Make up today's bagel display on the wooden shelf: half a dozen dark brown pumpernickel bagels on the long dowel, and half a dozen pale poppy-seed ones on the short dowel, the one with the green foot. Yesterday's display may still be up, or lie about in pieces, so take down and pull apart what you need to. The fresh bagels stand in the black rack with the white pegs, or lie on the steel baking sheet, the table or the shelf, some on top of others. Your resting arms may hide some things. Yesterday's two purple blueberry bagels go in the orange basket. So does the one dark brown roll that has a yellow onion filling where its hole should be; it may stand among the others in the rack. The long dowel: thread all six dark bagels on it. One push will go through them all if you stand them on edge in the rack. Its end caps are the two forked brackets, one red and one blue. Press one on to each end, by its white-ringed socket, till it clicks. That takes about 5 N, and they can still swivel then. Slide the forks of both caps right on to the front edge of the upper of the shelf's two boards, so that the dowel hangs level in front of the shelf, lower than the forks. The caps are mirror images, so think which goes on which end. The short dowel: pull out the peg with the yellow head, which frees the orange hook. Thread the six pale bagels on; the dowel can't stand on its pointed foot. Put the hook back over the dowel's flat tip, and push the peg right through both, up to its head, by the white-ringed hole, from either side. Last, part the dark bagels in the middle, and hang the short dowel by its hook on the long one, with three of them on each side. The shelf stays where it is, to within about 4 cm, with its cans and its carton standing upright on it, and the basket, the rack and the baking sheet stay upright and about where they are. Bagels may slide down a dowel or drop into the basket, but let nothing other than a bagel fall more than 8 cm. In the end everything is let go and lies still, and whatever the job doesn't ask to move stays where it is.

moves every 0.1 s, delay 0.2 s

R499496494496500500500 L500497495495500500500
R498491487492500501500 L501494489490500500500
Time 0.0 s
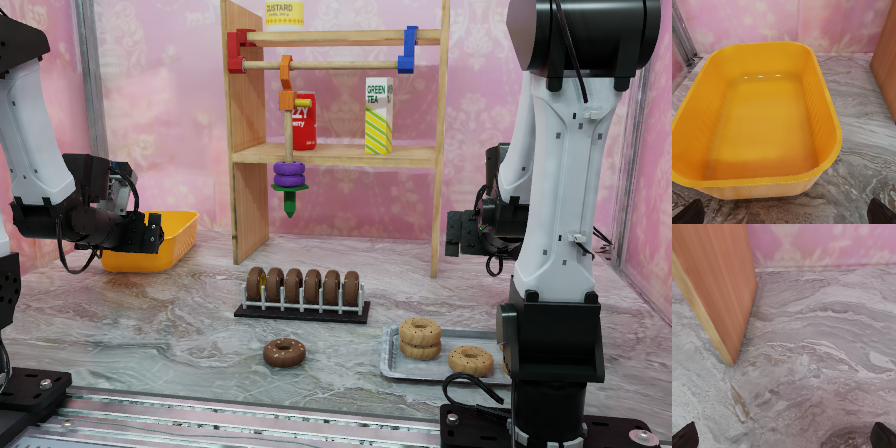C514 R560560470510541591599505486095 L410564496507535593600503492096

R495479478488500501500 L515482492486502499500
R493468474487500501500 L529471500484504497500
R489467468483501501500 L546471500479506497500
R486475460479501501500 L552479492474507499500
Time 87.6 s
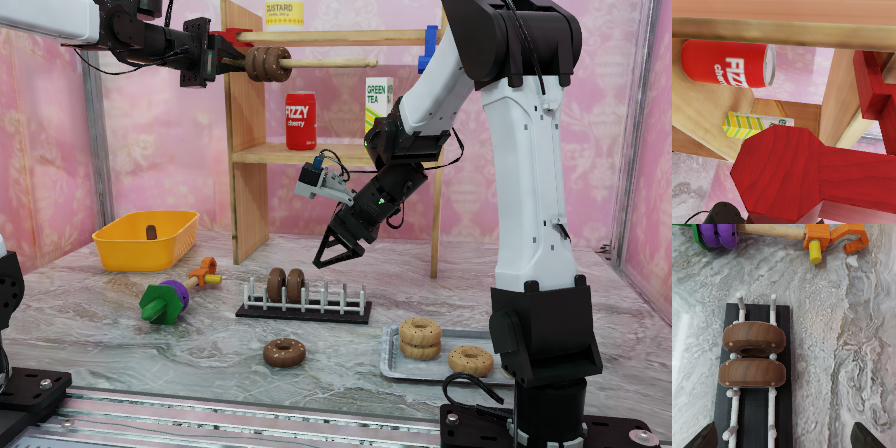C514 R493563463431570517515491598074 L462490496574517566510402515013

R500510481491498502500
R501510482491498501500
R501509485492498500500
R501506490495499500500
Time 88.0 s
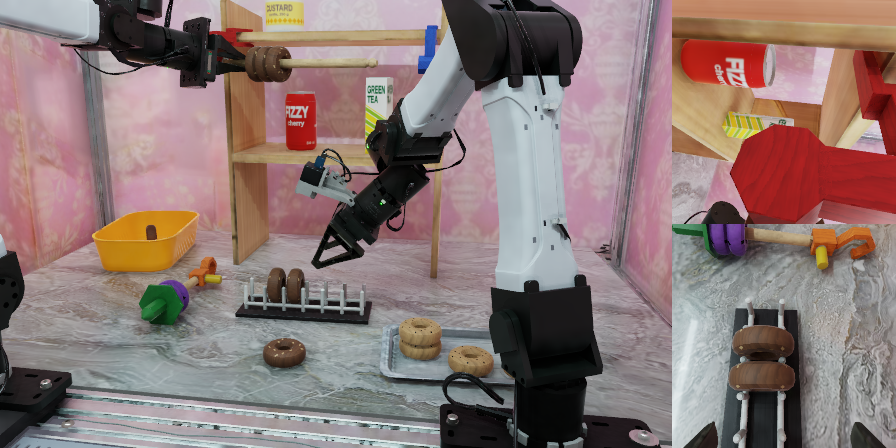C514 R493563460429569513514496599073 L462490496574517566510402515013

R501504494497499500500
R501502497
hold
hold
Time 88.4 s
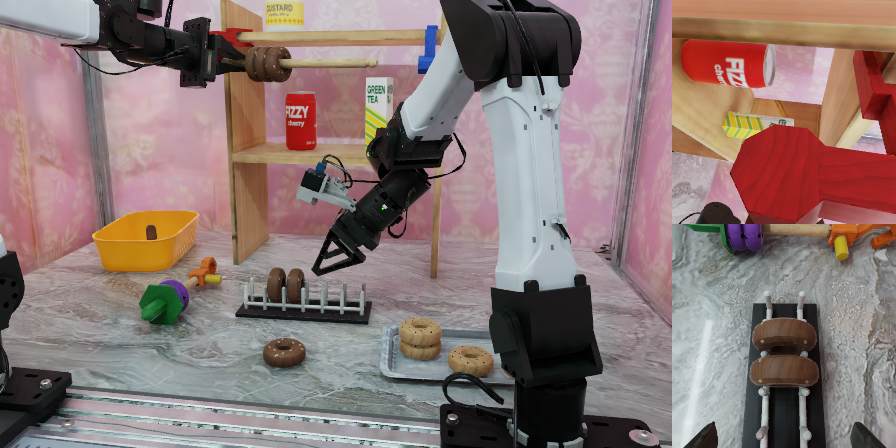C514 R493565457429569509513501599074 L462490496574517566510402515013

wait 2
R491508505501502498496
R482516509502504497500
R476522510502504497500
R475524510502504497500
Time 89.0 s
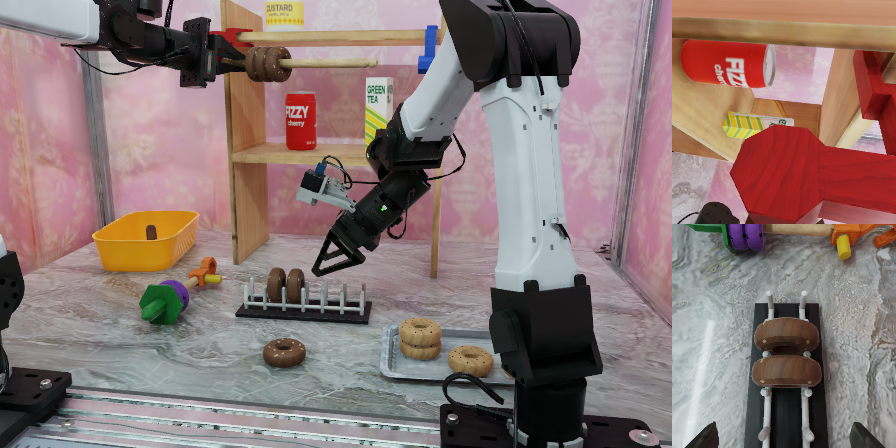C514 R491566458429570508513502599070 L462490496574517566510402515013

R482521510502504498500
R486518509502503498500
R493510508502503498500
R496504508503503498500
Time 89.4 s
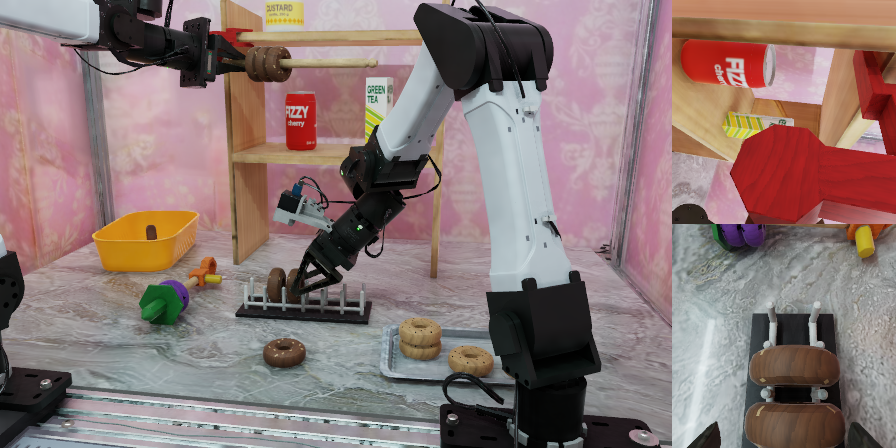C514 R484574458430571507513503599070 L462490496574517566510402515013

R499500508503503499500
R499499508503503499500
R500499507503503499500
R500499506502503498500
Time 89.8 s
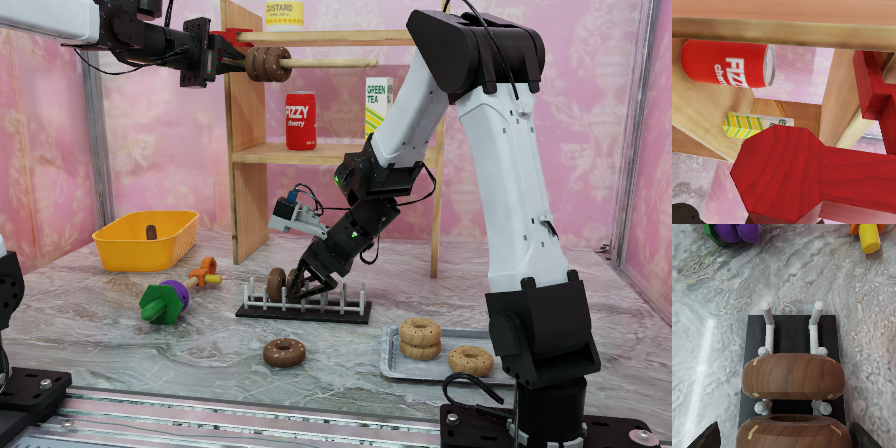C514 R483575458430571508513502599070 L462490496574517566510402515013

R500500504502502499500
R500499502
R500499502
hold
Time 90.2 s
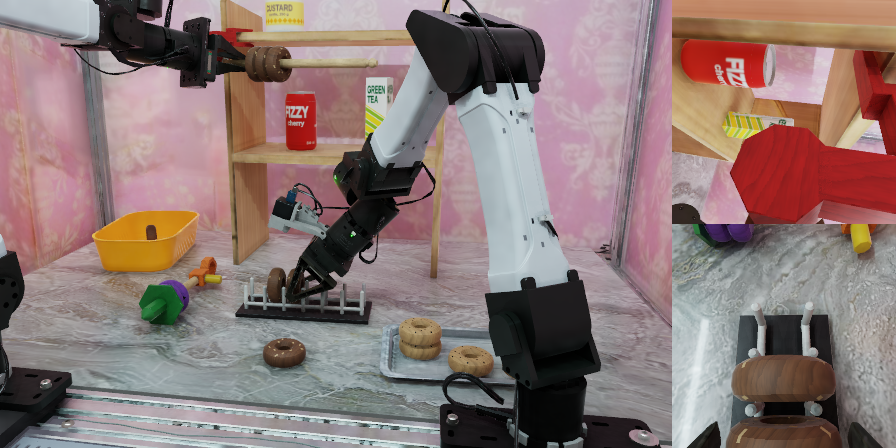C514 R483576459431572510515501599070 L462490496574517566510402515013

hold
hold
hold
R500499499500500500473
R500499500500500500473
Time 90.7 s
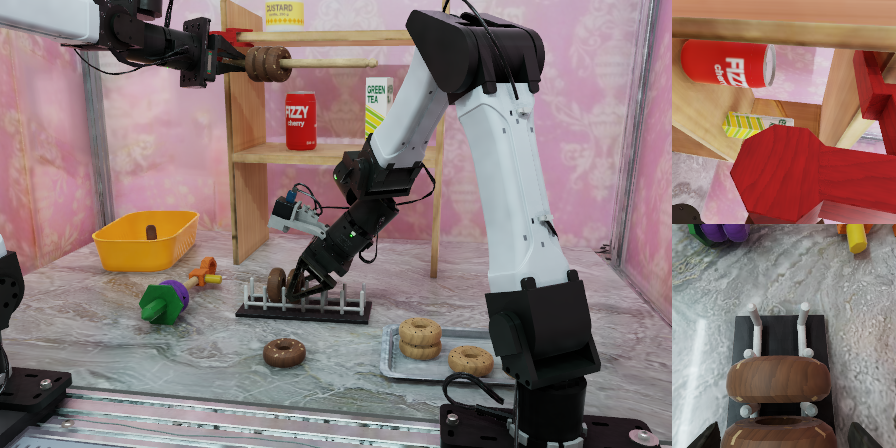C514 R483576460431572511516500599070 L462490496574517566510402515013

R500499500500500500486
R500498501500500500489
R500498500500500500489
R500498500500500500489
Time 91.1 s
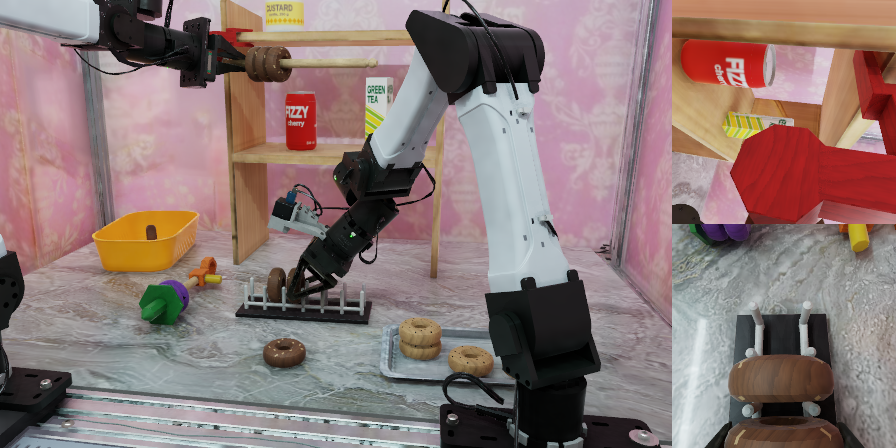C514 R483576459431572511516501599055 L462490496574517566510402515013

R501487498499500499490
R502475495497500499490
R503459495
R503446496500499500490
R515447484502499501490
R526454471502498501490
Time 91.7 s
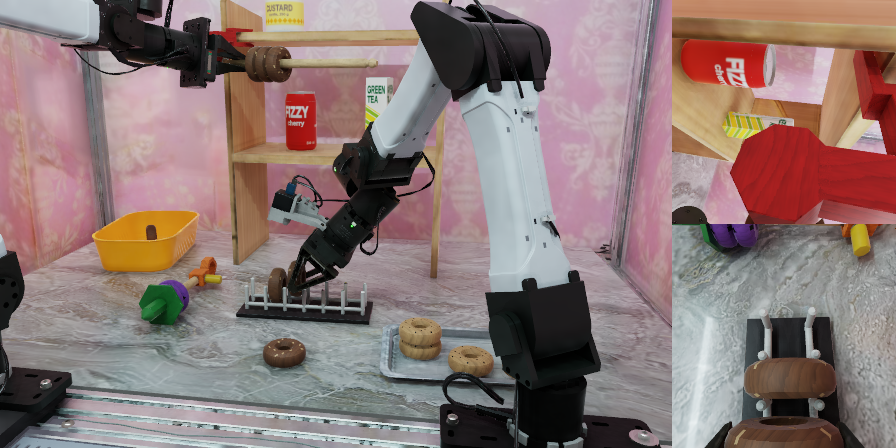C514 R483568458432573509516503599055 L462490496574517566510402515013

R542468452501499499490
R553479443500501497490
R550467465505504497490
R543450493511506497490
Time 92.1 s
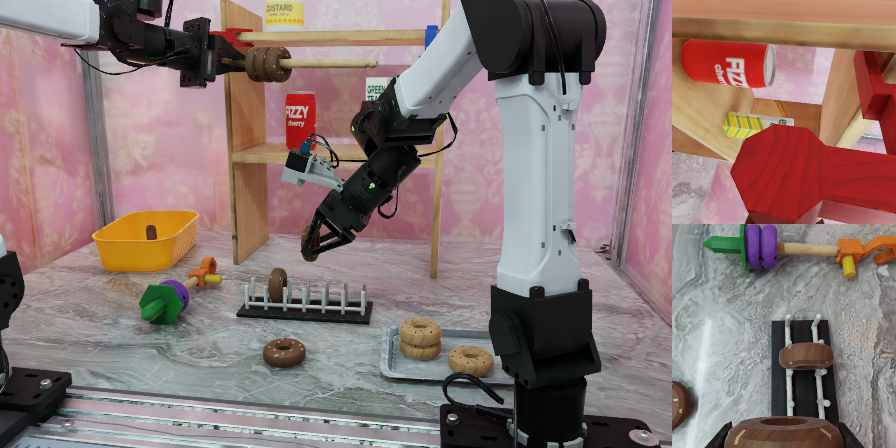C514 R494555447433573513518499598055 L462490496574517566510402515013

R534436520516508496490
R530431531517509495490
R529428530517510494490
R531428525516511494490
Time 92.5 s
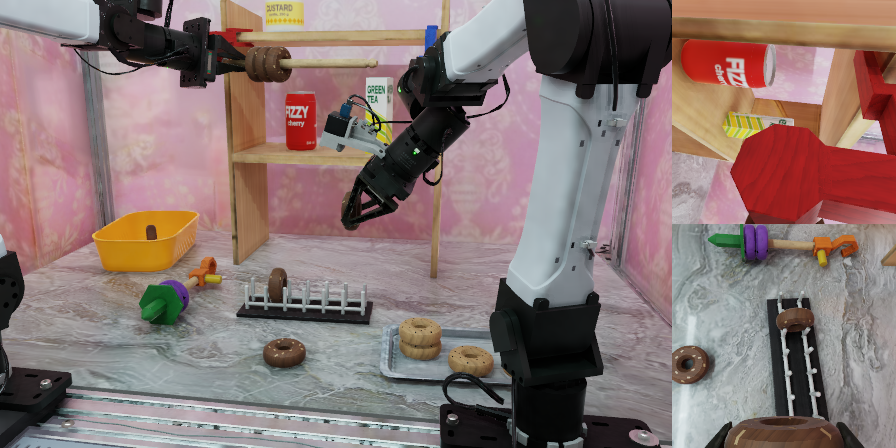C514 R506537449436571529527485595055 L462490496574517566510402515013

R534427516516512493490
R536425511516512493490
R536427506516513493490
R536430503516513493490
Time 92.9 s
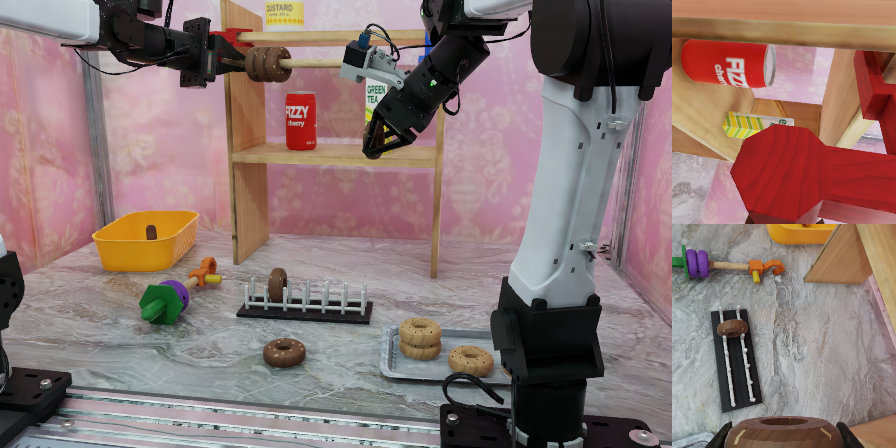C514 R515513457444567550537467587055 L462490496574517566510402515013

R518448505512510495490
R500463509509507496490
R489482511504503498490
R484494513
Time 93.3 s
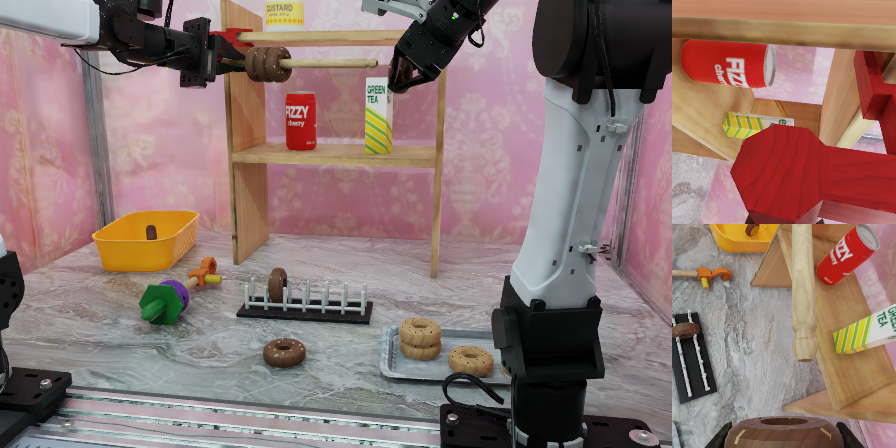C514 R521493459453560565544452576055 L462490496574517566510402515013

R492500512
R497498509
R501493506503502500490
R501491505503502500490
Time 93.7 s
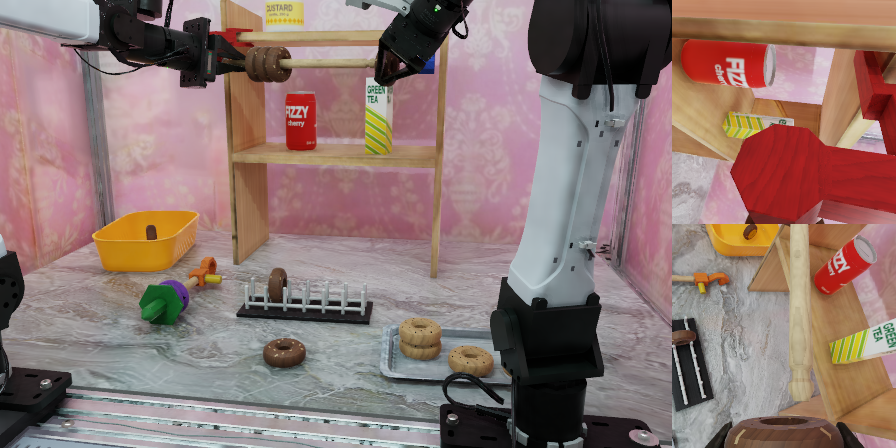C514 R517494461454562564543453577055 L462490496574517566510402515013

R500491505503501500490
R500491505503501500490
R500493504
R500497504
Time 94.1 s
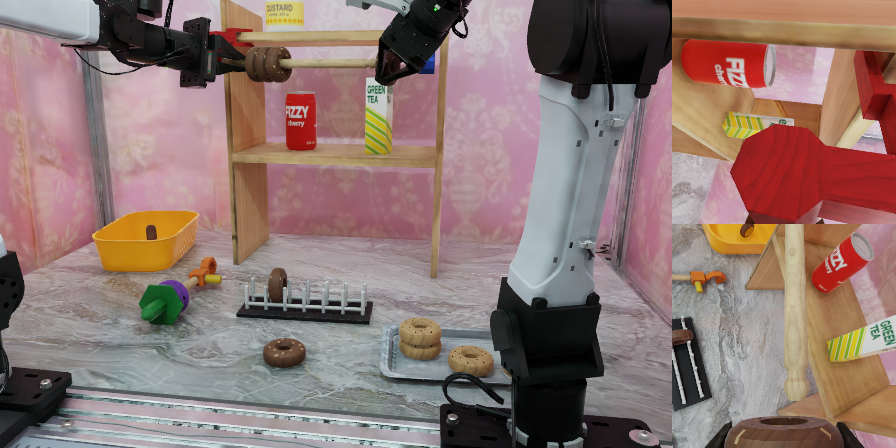C514 R517492461455561565544451576055 L462490496574517566510402515013

R499499503
R499499502
R499498501
R500498501
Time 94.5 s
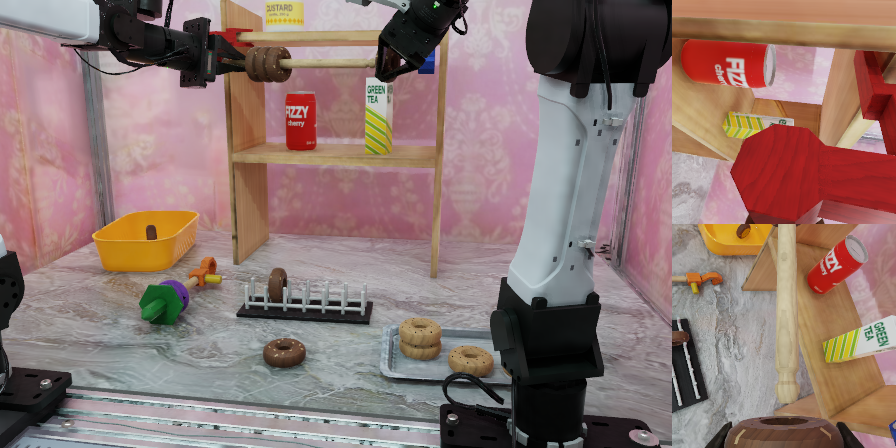C514 R517492462455561566544451575055 L462490496574517566510402515013

R500498501
hold
hold
hold
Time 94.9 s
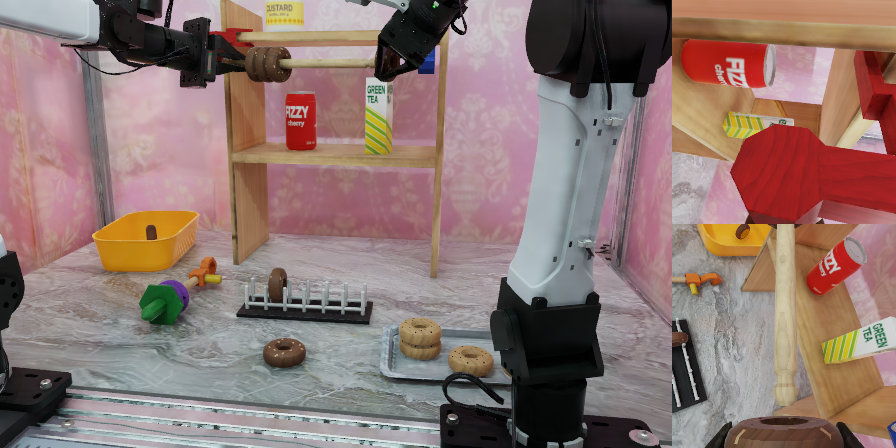C514 R517492462455560566544451575055 L462490496574517566510402515013

hold
R498499501
R496498502
R493498504
R492500504
R489502507
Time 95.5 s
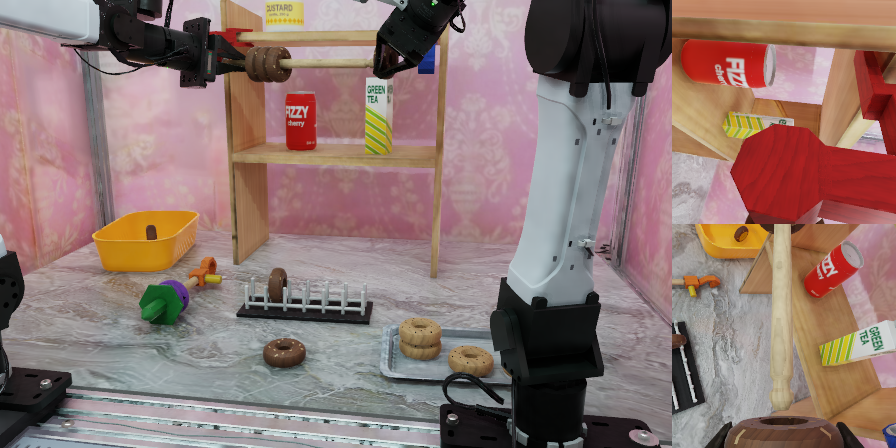C514 R516491463455559566544450575055 L462490496574517566510402515013

R485501509
R482500510
R482498509
R486497507
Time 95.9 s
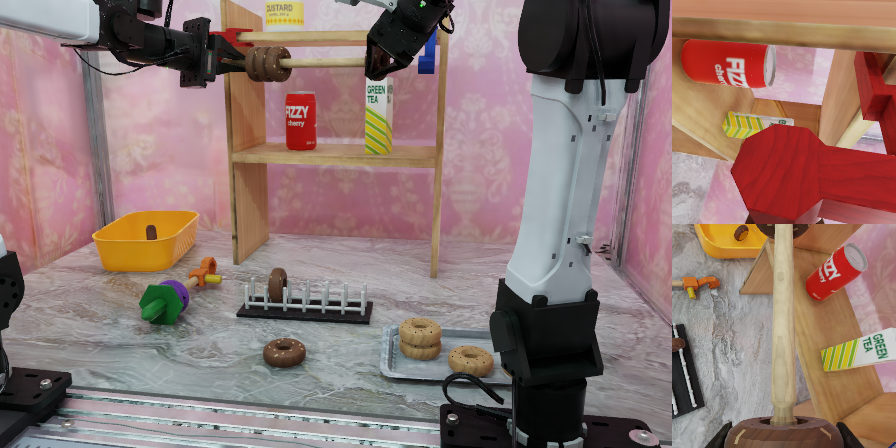C514 R512492466455561565543451575055 L462490496574517566509402515013

R491497505
R492497505
R492497505
R491498505
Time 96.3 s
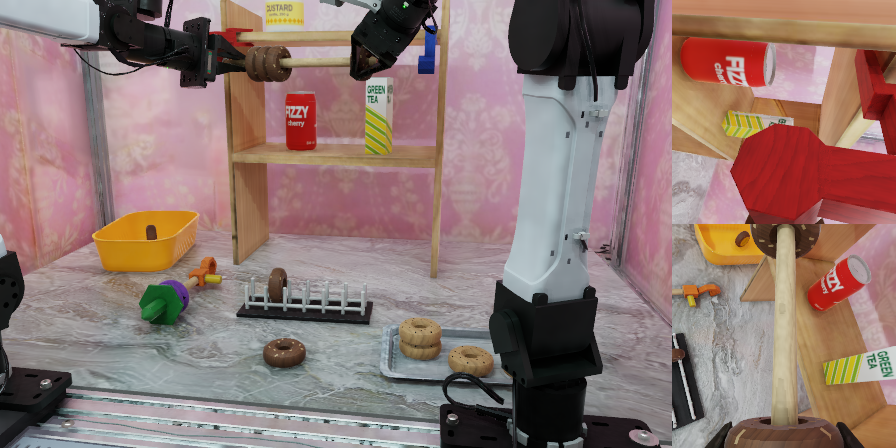C514 R508492468455561566543451575055 L463490495574517565509402515013

R491498505
R492497505
R494497504
R496497502
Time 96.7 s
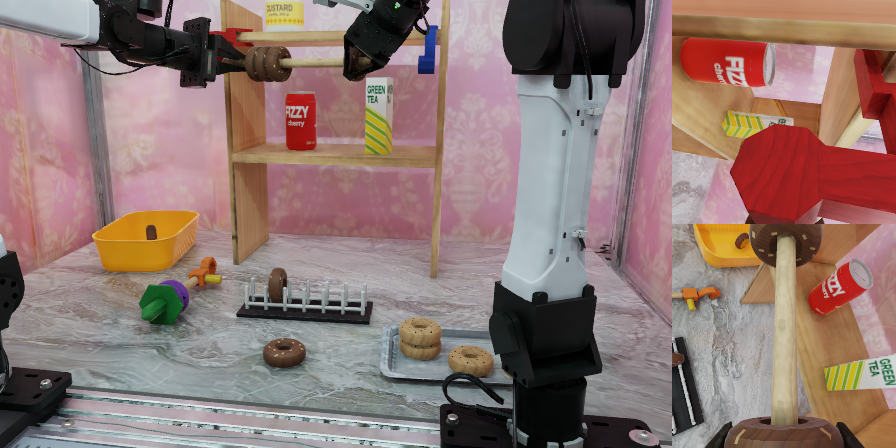C514 R506492469455561565543451576055 L463490495574517565509402515013

R498497501
R499497501
R498497501
R499497501
R499497501
R499497501
R499497501
R499497501
R499497501
R499497501
R499497501
R499497501501500501520
R499498500501500501520
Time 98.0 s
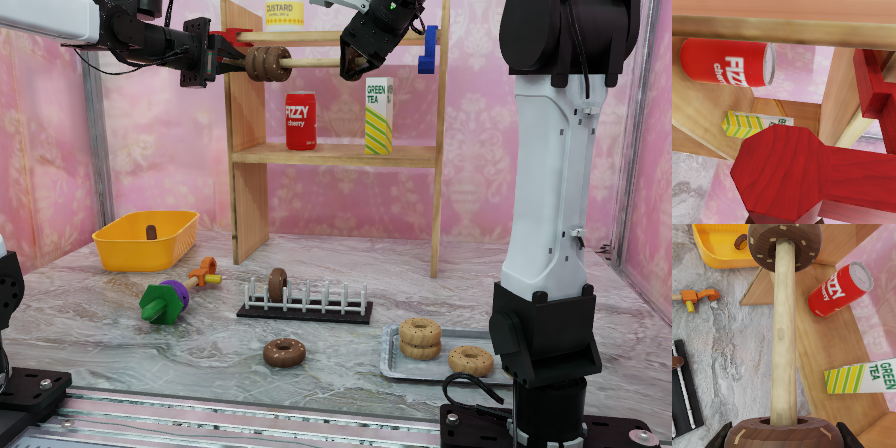C514 R505492469456561566544451575055 L463490495574517565509402515013

R499499500500500500514
R501506497497500499500
R502508496496500499500
R503509496496500498500
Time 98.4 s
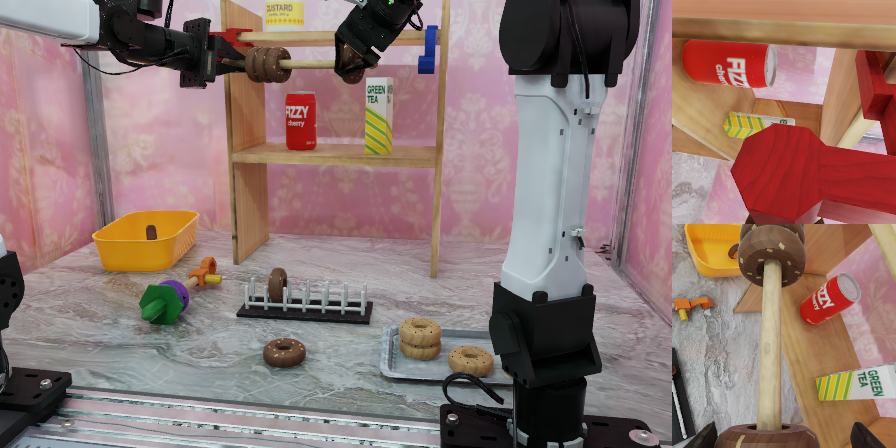C514 R504489470454557568544448573073 L462490496573517566510402515013

R509504486494500498500
R514498476494499498500
R519487467496498499500
R523478460498498500500
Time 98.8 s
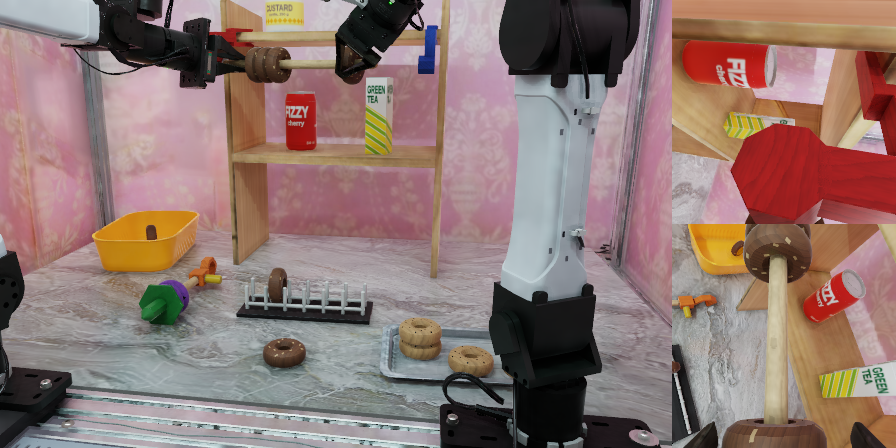C514 R505490468455561565544451576073 L462490496573517566510402515013

R526484447499496500500
R526496436499493501500
R518524438496490501500
R510546447493488502500
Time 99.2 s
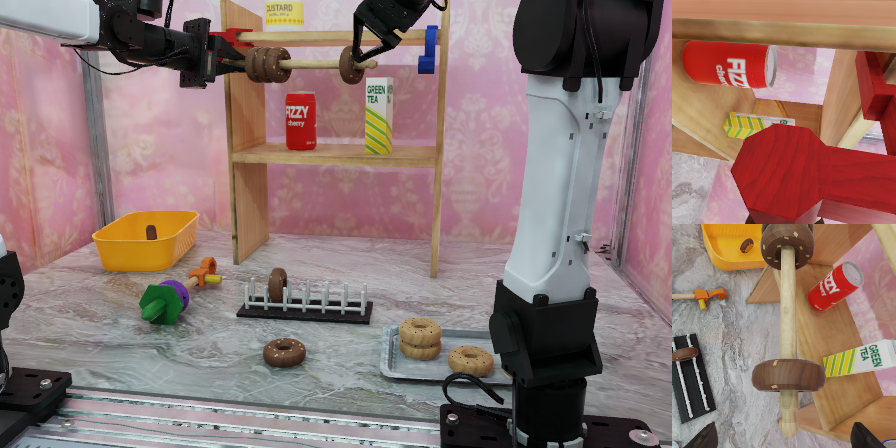C514 R513484455453560565544452576073 L462490496573517566510402515013

R495566473490486502500
R485574496489486503500
R478576511490486504500
R476574515491486505500
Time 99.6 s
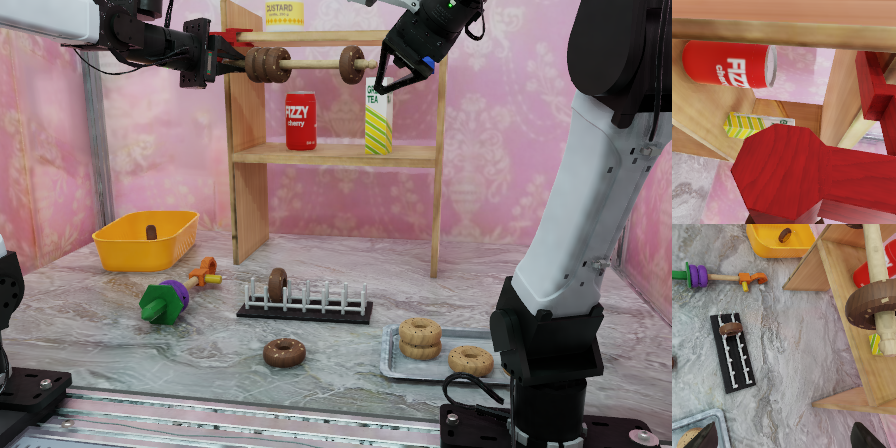C514 R515502441447566552537463585073 L462490496573517566510402515013

R476571511492486506500
R476570506493486507500
R474570505493487508500
R470570506492487509500
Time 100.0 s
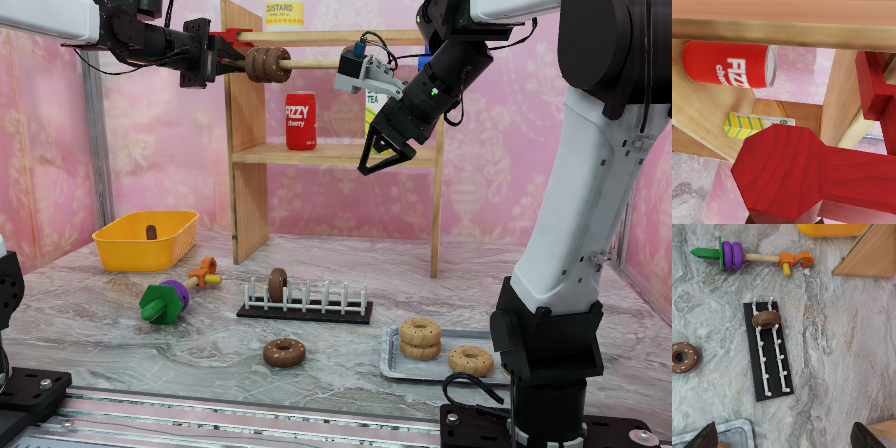C514 R509529444440572535529479593073 L462490496573517566510402515013

R461563517491488509500
R455557526491490508500
R453545533494492507500
R454532536496494506500
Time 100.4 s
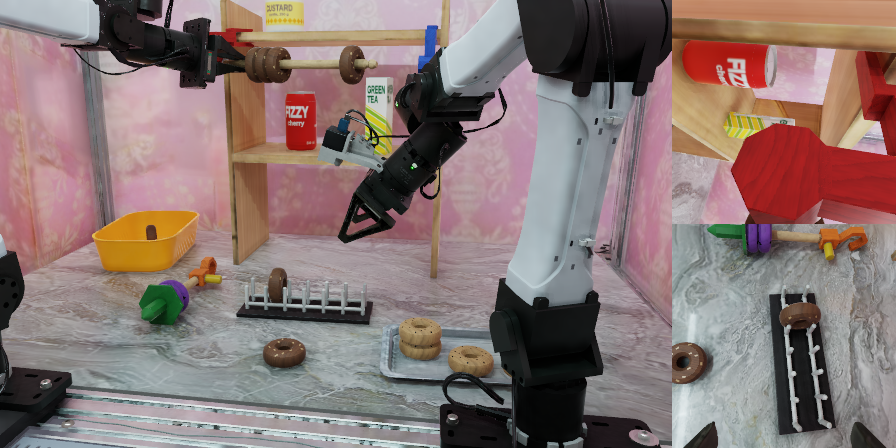C514 R500554447433572518520494598073 L462490496573517566510402515013

R462516533500496506500
R470510524500497505500
R484505510499498504500
R491502502498498503500
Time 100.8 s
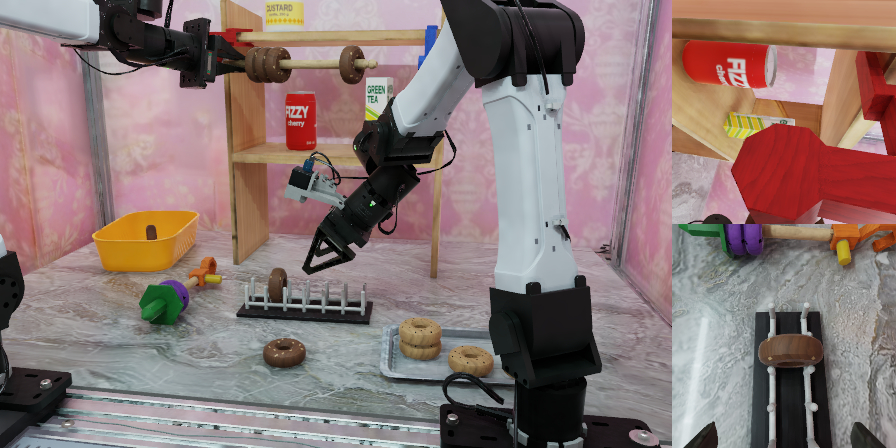C514 R488564458431571512516498599073 L462490496573517566510402515013

R496500498498498503500
R497500497498498502500
R498501497498499502500
R498502497498499502500
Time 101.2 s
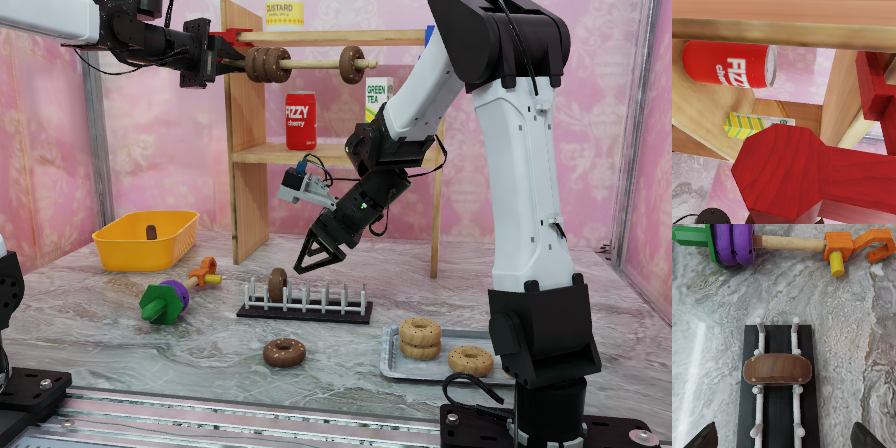C514 R486564460430570512515498599073 L462490496573517566510402515013

R498502497
R499503497
R500502498
R500501498
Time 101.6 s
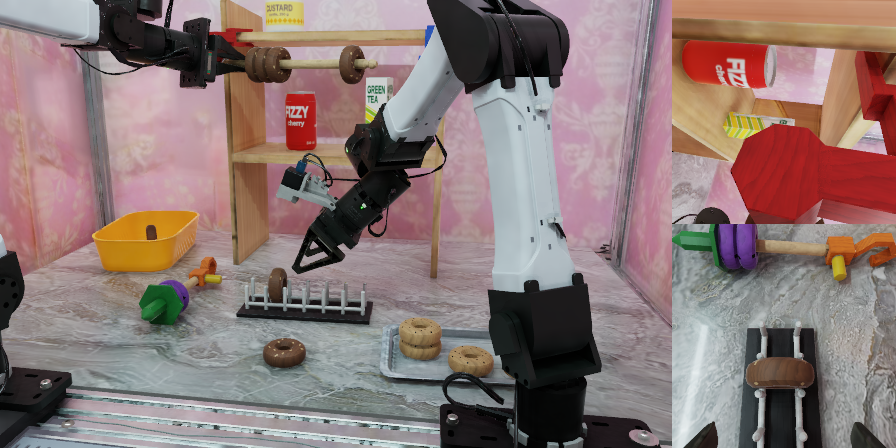C514 R485564459429569511515499599073 L462490496573517566510402515013

R501501499
R501502499
R501502499
R501502499
R501502499
R501502499
R501502499
R501502499
R492510502500501498496
R484518505500503496500
R477525505500502496500
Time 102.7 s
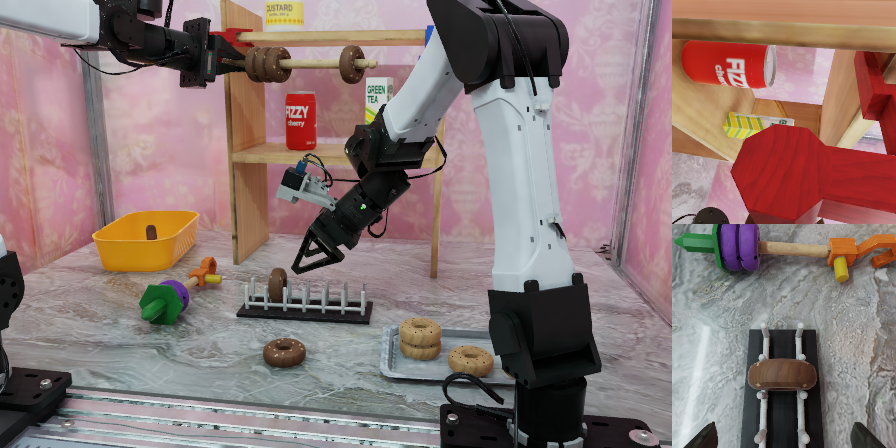C514 R485565459428569511515500599073 L462490496573517566510402515013

R476526507501502496500
R481519509502502497500
R486513510503502498500
R491503510503502499500
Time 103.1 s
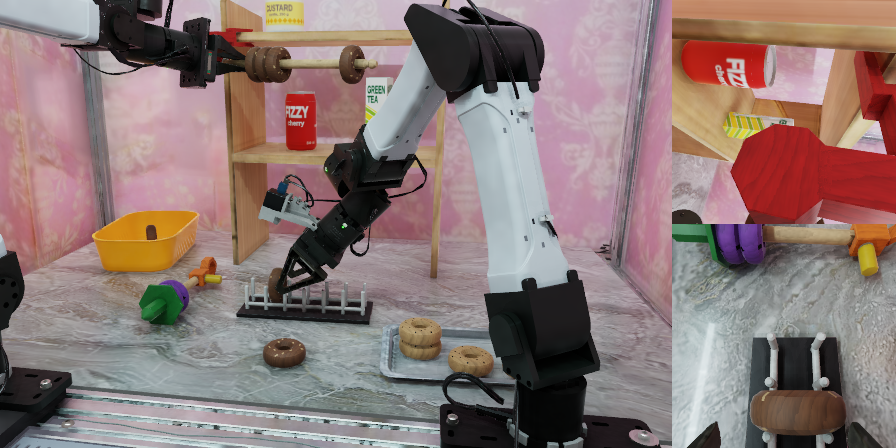C514 R478574458430571507514503599070 L462490496573517566510402515013

R494498509504502499500
R496495509504501499500
R497495509504501499500
R497495508504501499500
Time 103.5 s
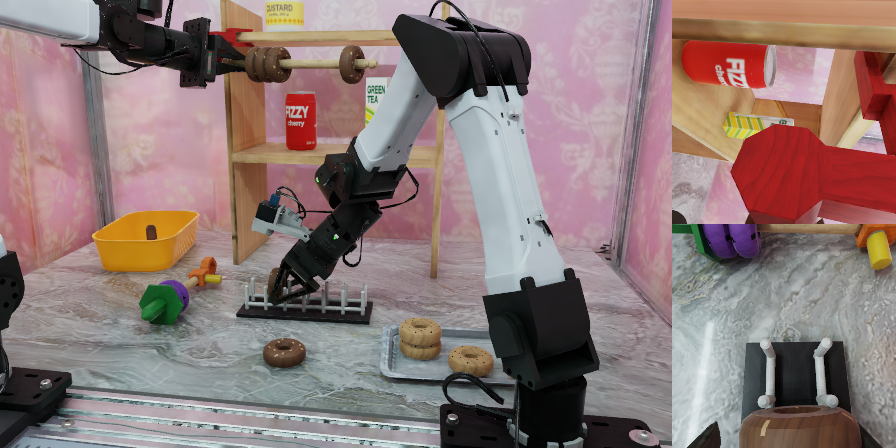C514 R476577458431572508515503599070 L462490496573517566510402515013

R497495508504501499500
R497495507503501500500
R498496505
R500498503
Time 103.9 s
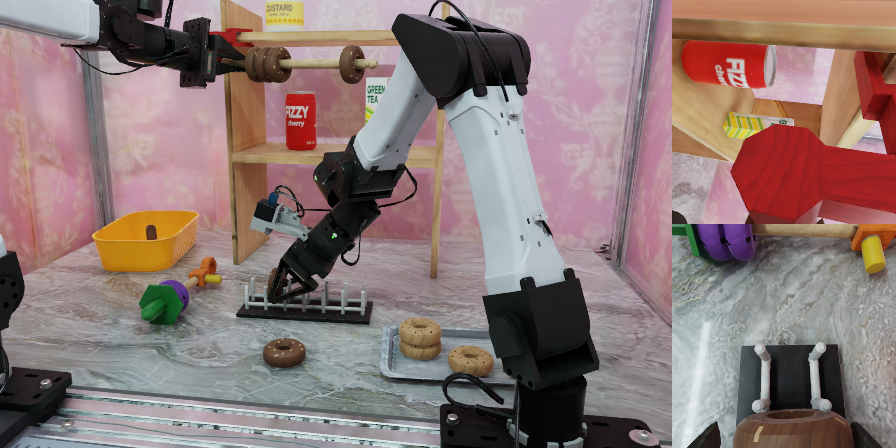C514 R476576459431572510515501599070 L462490496573517566510402515013

hold
hold
hold
R500499500500500500473
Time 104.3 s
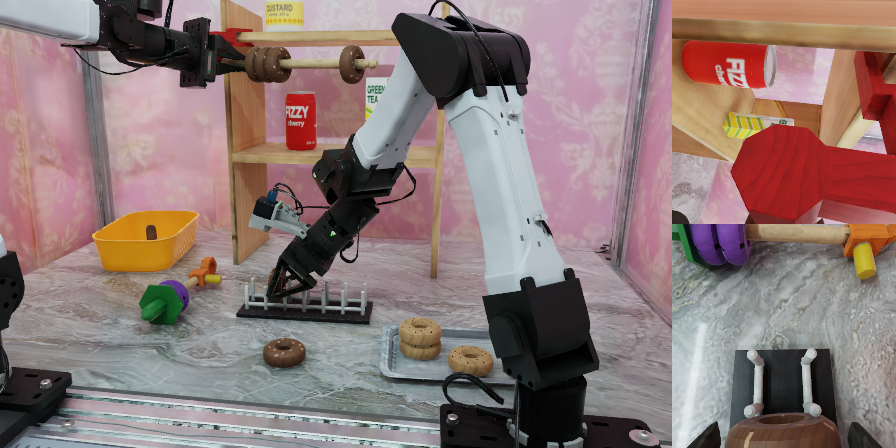C514 R475576460431572511516500599070 L462490496573517566510402515013

R500500500500500500473
R500499500500500500486
R500499500500500500489
R500499500500500500489
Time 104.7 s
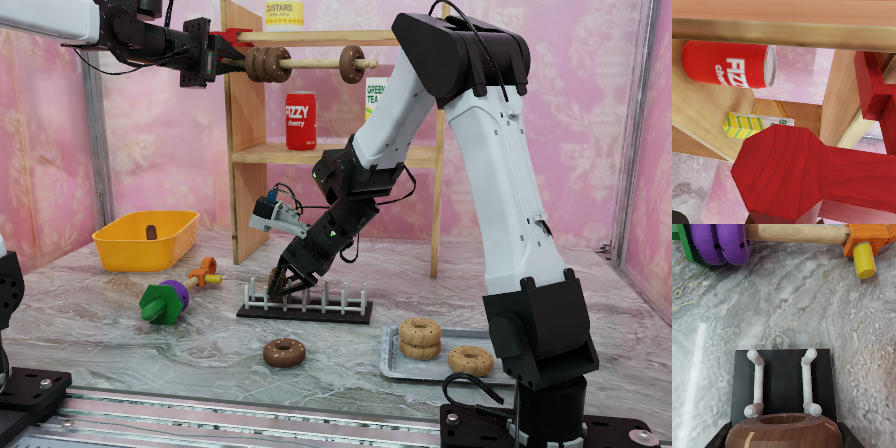C514 R475576460431572511516500599055 L462490496573517566510402515013

R500499500500500500489
R501489498499500499490
R503478495497500498490
R503464495
R504452495499499500490
R513445489502499501490
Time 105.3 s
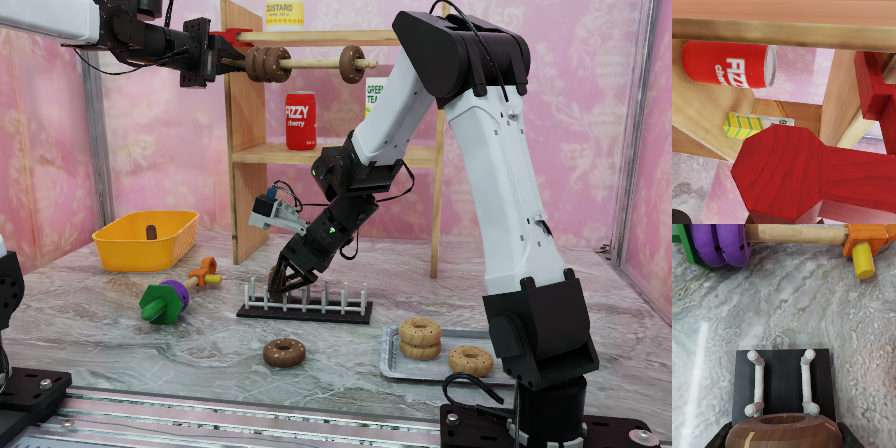C514 R476573460433573509516502599055 L462490496573517566510402515013

R524445481504499501490
R540454466503500500490
R554465455503501499490
R561473448502502498490
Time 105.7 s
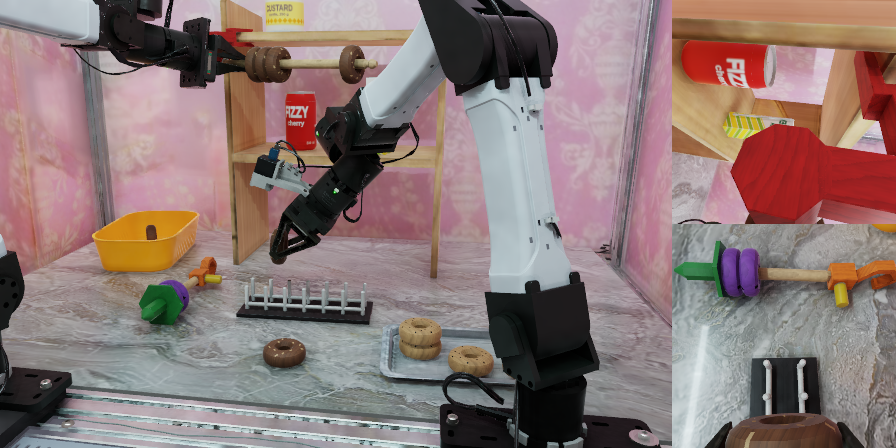C514 R480555458431571514517497599055 L462490496573517566510402515013

R560473449503502497490
R555463461507503498490
R551455470509504498490
R547450478509505497490
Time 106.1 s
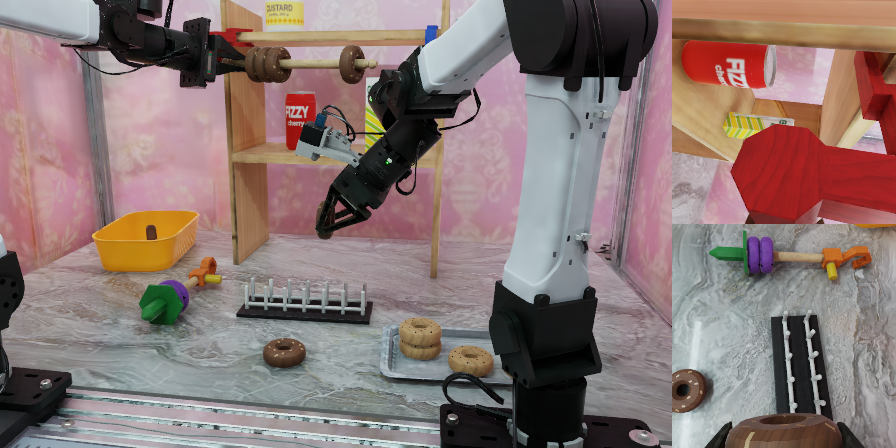C514 R499542446434571524524490597055 L462490496574517566510402515013

R543447482509506496490
R539441483511506495490
R539440480512507494490
R538439481512509492490
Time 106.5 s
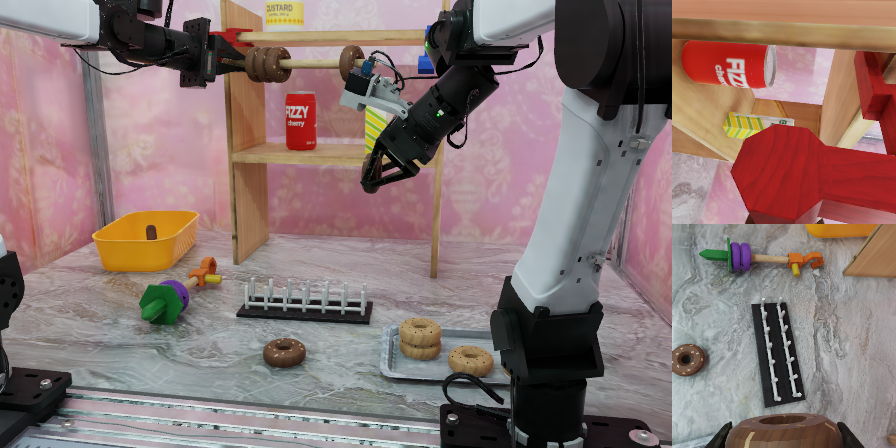C514 R514523443438567540533476591055 L462490496574517566510402515013

R538438485513511491490
R526445510512511492490
R516453533511510493490
R502471549507508495490
